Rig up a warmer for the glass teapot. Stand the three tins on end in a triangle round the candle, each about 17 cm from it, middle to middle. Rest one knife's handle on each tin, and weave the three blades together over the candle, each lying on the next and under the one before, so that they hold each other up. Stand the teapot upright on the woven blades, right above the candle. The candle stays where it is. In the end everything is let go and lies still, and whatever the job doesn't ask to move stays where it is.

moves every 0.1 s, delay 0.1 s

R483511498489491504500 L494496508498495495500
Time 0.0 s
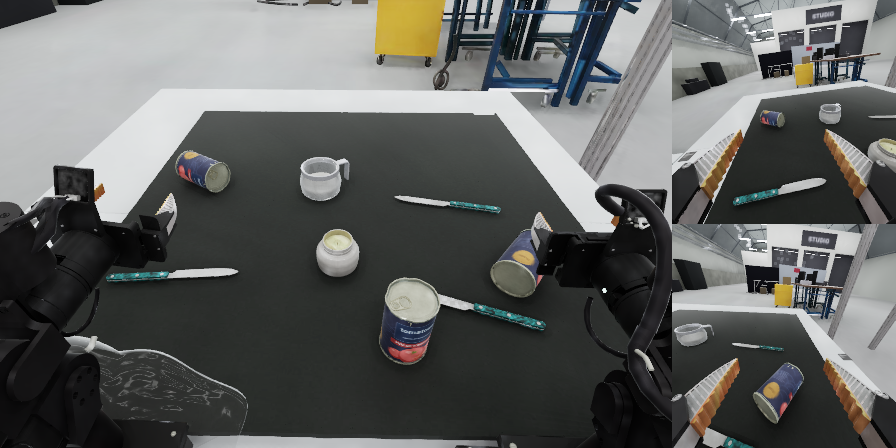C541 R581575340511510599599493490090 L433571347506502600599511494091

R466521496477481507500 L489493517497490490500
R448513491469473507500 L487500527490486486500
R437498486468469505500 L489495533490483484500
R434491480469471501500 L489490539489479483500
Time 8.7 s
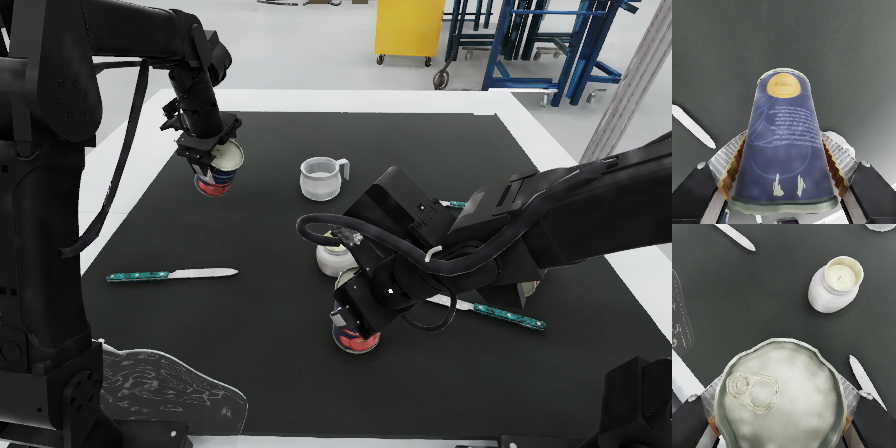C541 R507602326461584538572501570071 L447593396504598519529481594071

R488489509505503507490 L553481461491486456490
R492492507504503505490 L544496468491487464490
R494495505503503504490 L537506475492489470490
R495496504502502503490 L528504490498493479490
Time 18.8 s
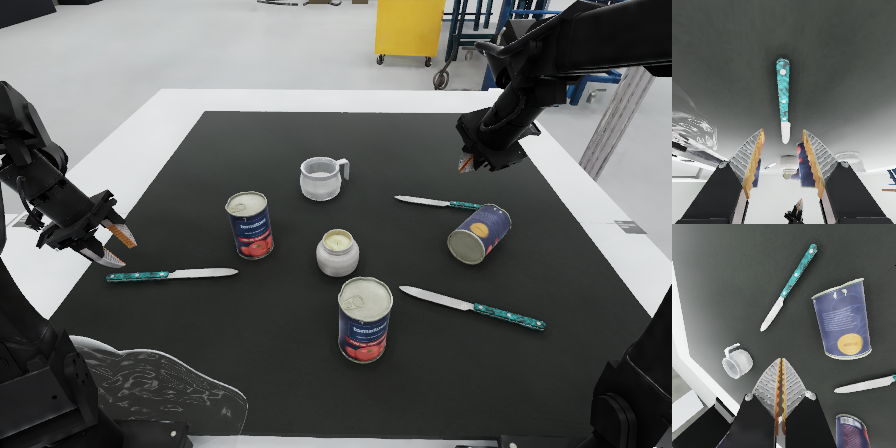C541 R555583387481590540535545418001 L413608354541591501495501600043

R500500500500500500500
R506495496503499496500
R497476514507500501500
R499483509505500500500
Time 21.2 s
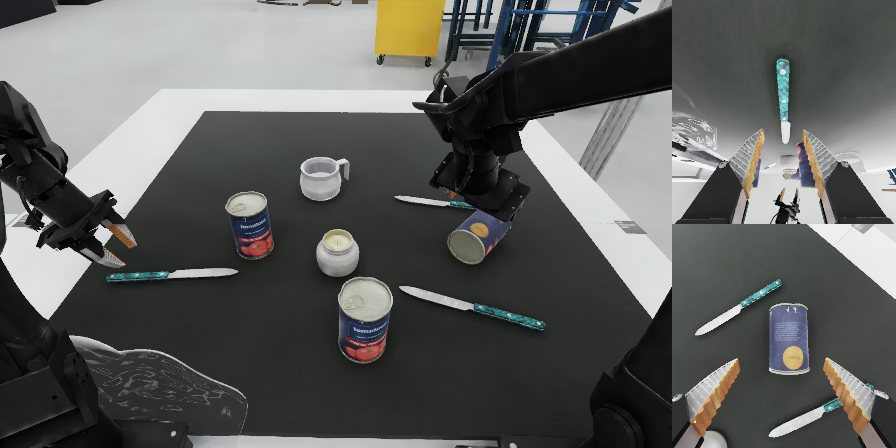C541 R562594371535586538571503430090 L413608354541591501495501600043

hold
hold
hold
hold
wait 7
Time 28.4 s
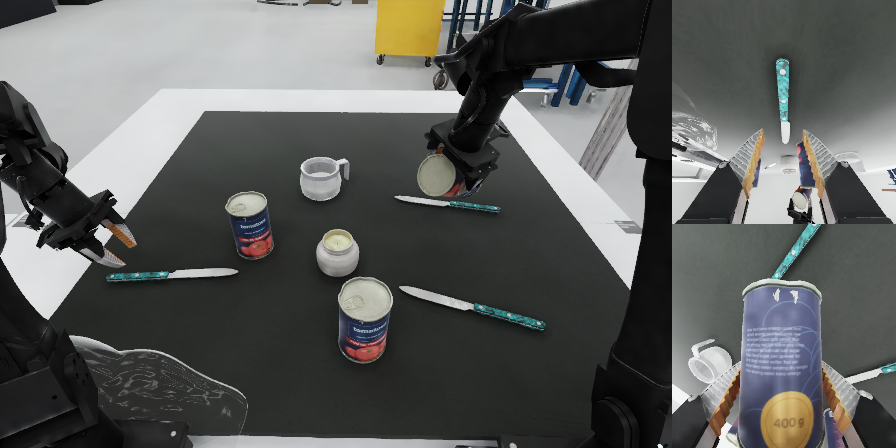C541 R549589387486596523547527416071 L413608354541591501495501600043

R455452530493513554490
R460455533495512555490
R468470527492511554490
R472479525490510554490
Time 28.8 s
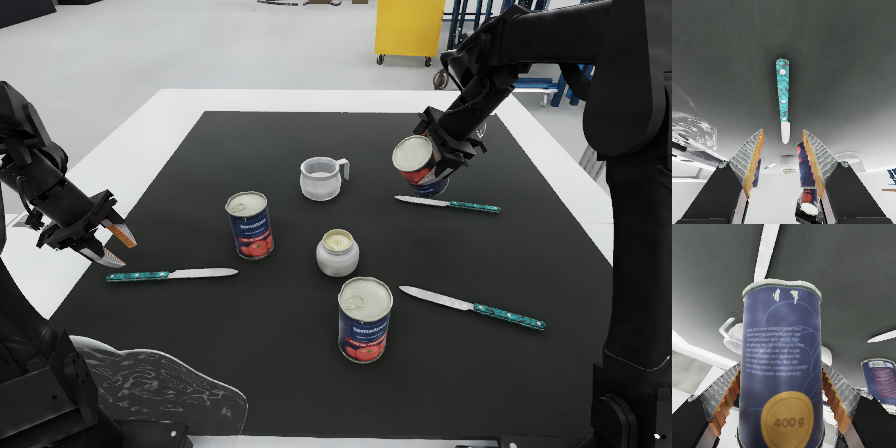C541 R537588393448585513519526405071 L413608354541591501495501600043

R478488524491508548490
R483496520492506544490
R486495515497503533490
R488491511502501524490
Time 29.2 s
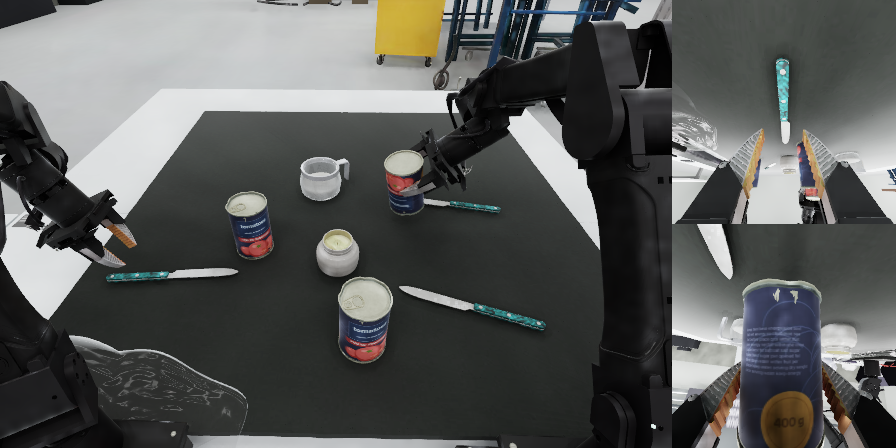C541 R532599396423563507499510401071 L413608354541591501495501600043

R492479511506500518490
R494470513509499515490
R495471512508499513490
R496475508506499512490
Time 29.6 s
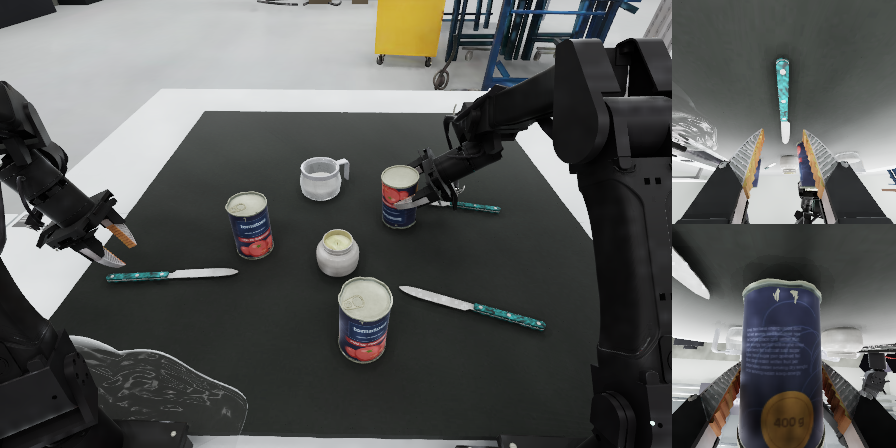C541 R531605396419558506497506400071 L413608354541591501495501600042

R496479505504499511490
R497481503502499511490
R497484503502499510490
R498488502501499510490
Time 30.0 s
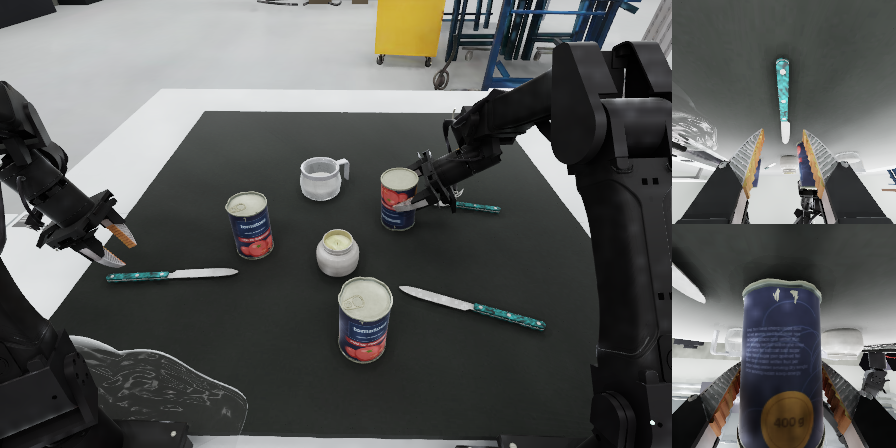C541 R530606395418557505497505400071 L413608354541591501495501600042

R499491501500499509490
R500495500499500507490
R500499498498500506490
R501503497498500505490
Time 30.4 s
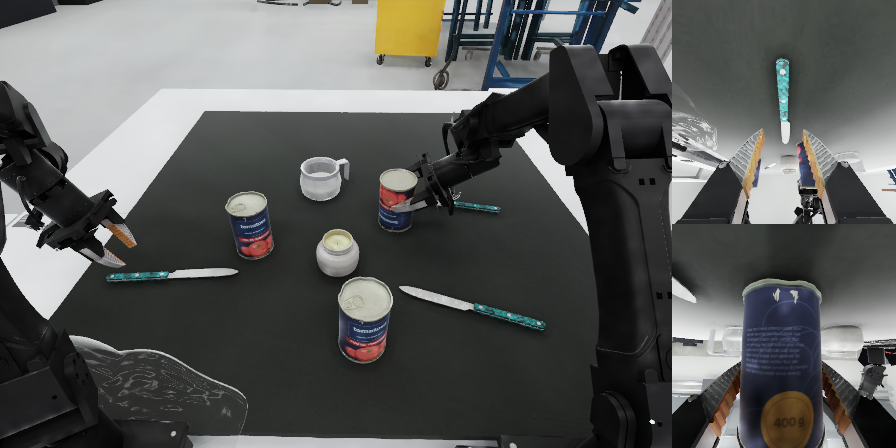C541 R530607395416553504497503400071 L413608354541591501495501600042

R502503498498500504490
R502502499499500503490
R503502500
R503502500
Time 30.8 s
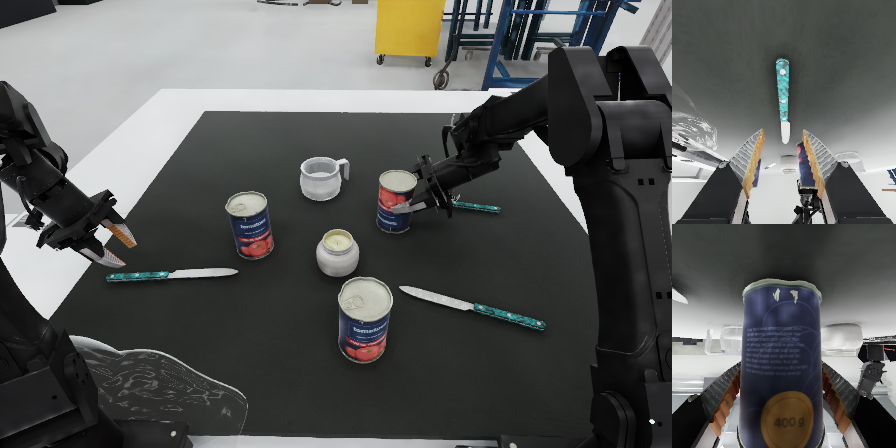C541 R529607394414551504497502400071 L413608354541591501495501600042

R503502500
R503502500
R503502500
R504502500
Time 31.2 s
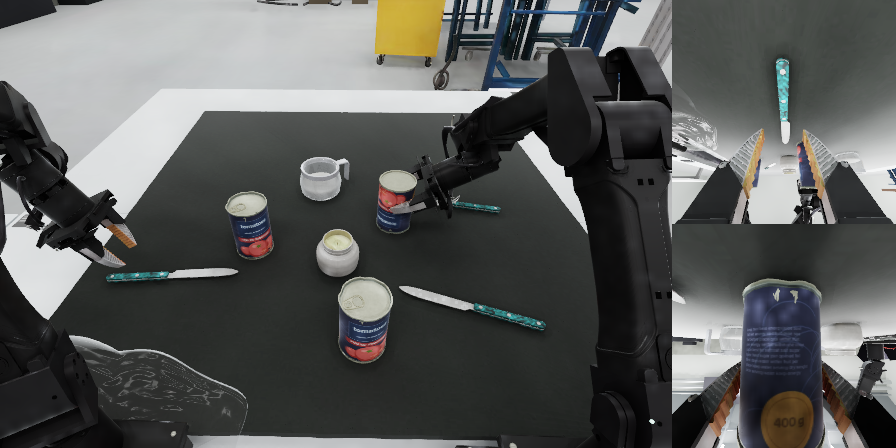C541 R529607394414551503497501400071 L413608354541591501495501600042

R503502500
R502502500
hold
R501502500500500500521 L503515506501498500500
R501501500500500500521 L507531513503497501500
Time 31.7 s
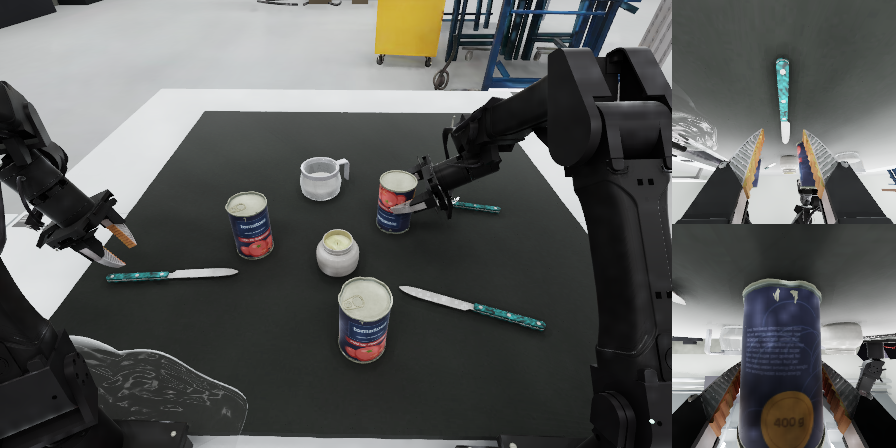C541 R529607394413550503497501400071 L413608354541591501495501600042

R501501500500500500519 L512542507501497500500
R501495502 L514548499498498498500
R504474502504499500500 L509541495497498498500
R507458501505498500500 L504531495497499498500
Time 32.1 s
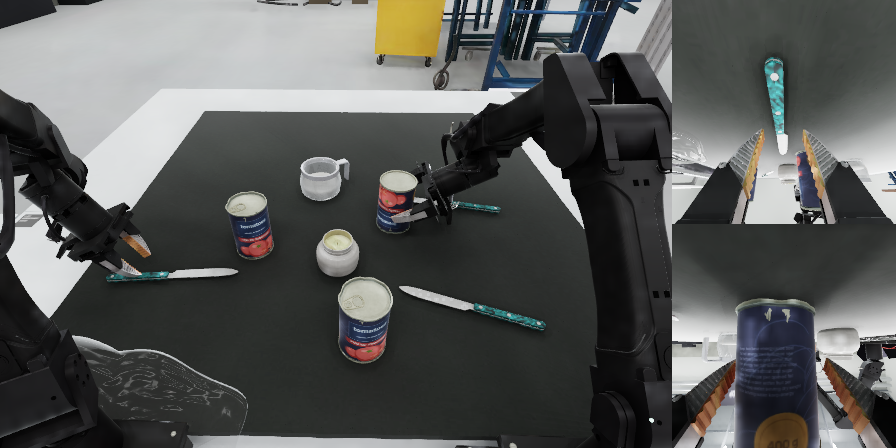C541 R529610393414550502497499400090 L417617355540592503494500600042

R512449500505497500500 L502519498
R516440500507498500500 L501514498
R520441497509496496500 L502512496497499498500
R522444492510495493500 L503512494496499498500
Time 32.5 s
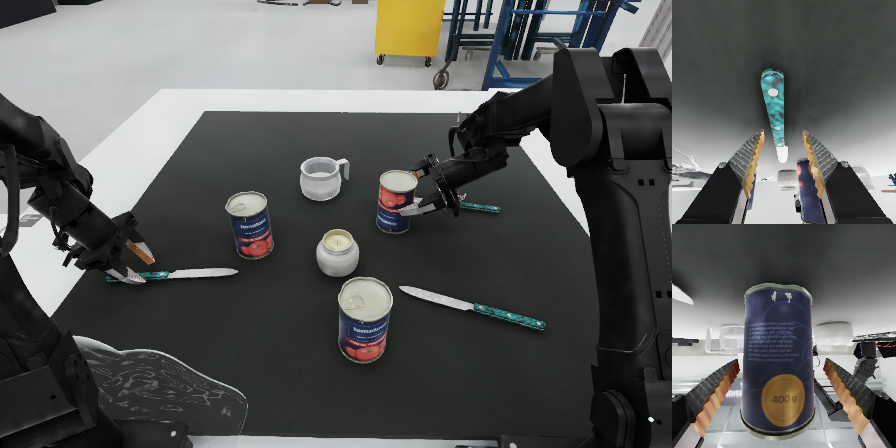C541 R533604393414551501499500400090 L416620356540592504494498600042

R522445492515489489500 L503512494496499498500
R522446489519485487500 L504512494496499498500
R520449486525479485500 L503510494496499498460
R518452482528474483500 L502506496498500499460
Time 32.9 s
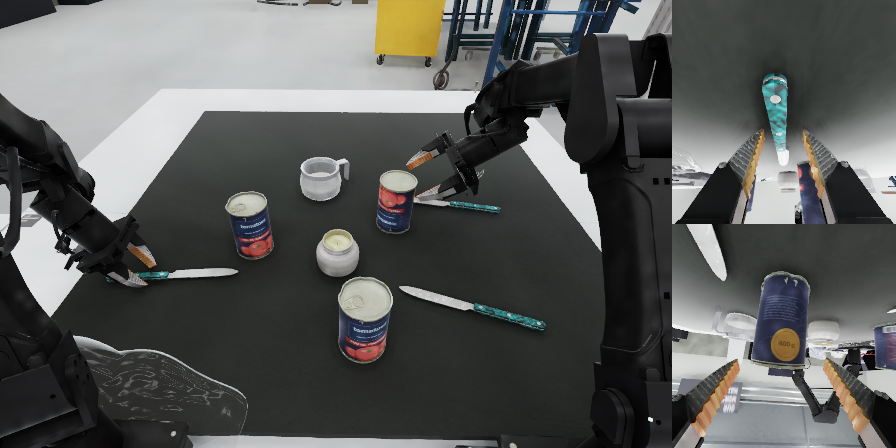C541 R539595393419559500510513401090 L417622355541591502494500600032

R514455479531467481500 L501504498499500500479
R511456478534462481500 L501503498499500500489
R511459475534458481460 L501503498499500500489
R512463472534456481460 L501503498499500500489
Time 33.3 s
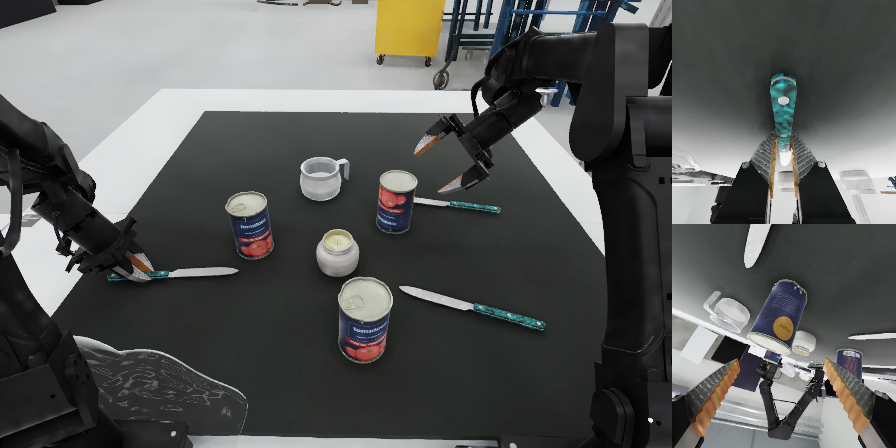C541 R545588390431572496541535416081 L417623355541591502493501600012

R514471465532453481471 L501503498
R516479459530452482491 L501503498
R520490454529451482500 L501503498
R522499454530451482500 L501503498
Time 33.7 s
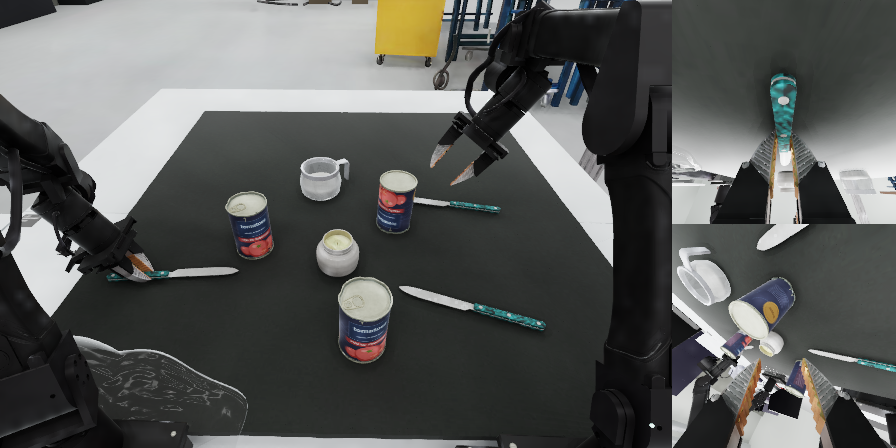C541 R549585381446584490576544453043 L417623355541591502493501600012

R524507455530450484500 L501503498
R524510458531449485500 L501503498
R523511463530449486500 L500503498
R522512468529449485500 L501503498
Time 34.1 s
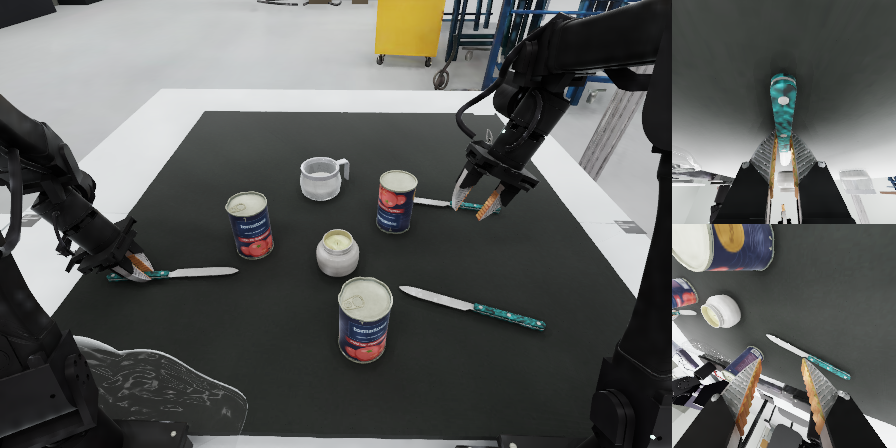C541 R555592361463591485593538501043 L417623355541591502493501600012

R521511475528448485500 L501503498
R520511479527448485500 L501503498
R519510483525448485500 L501503498
R518510486523448484500 L501503498
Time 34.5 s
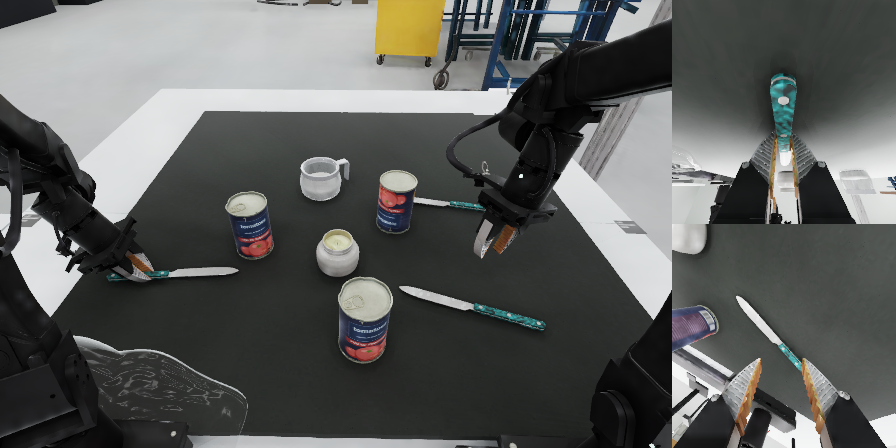C541 R561599347479597488583524550043 L417623355541591502493501600012

R515511487519451486500 L501503498
R513512486516455487500 L500503498
R509509489513464490500 L501503498
R505505492511472492500 L501503498
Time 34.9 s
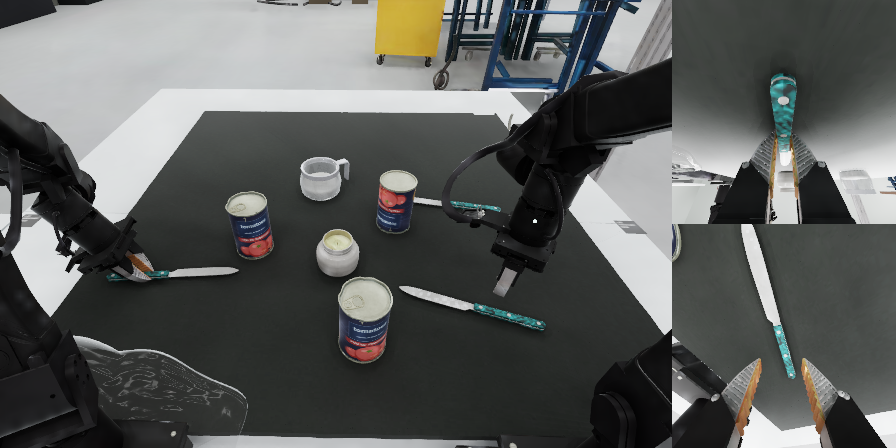C541 R565607336494599492553510584043 L417623355541591502493501600012

R502498502511482495500 L500503498
R501494507509489497500 L501503498
R501491510508494498500 L501503498
R500490510507497498500 L501503498
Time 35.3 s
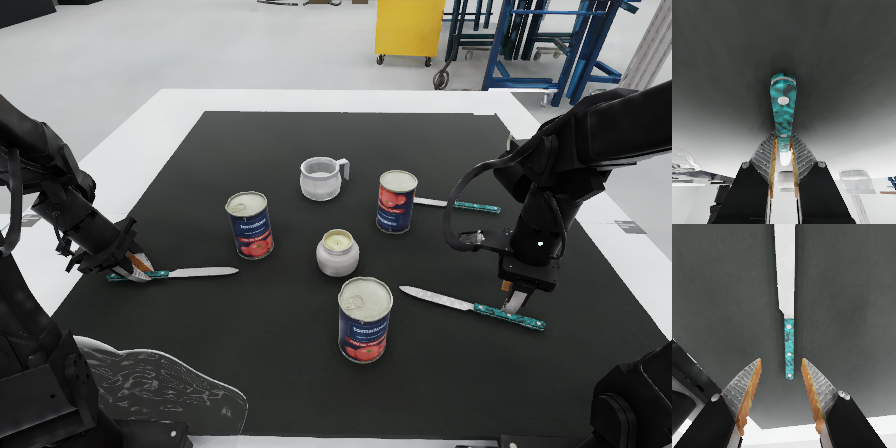C541 R566609333498600495537506593043 L417623355541591502493501600012

R500490508507498499500 L501503498
R500490508507498499500 L500503498
R500491507506499499500 L501503498
R500495504503499499500 L501503498
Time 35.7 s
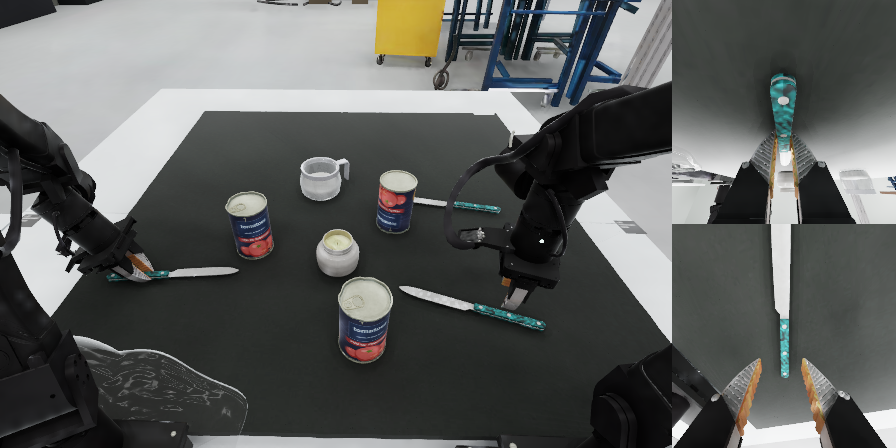C541 R566608334499600499535501594043 L417623355541591502493501600012

R500498502 L501503498
L500503498
L501503498
R499499502 L500503498
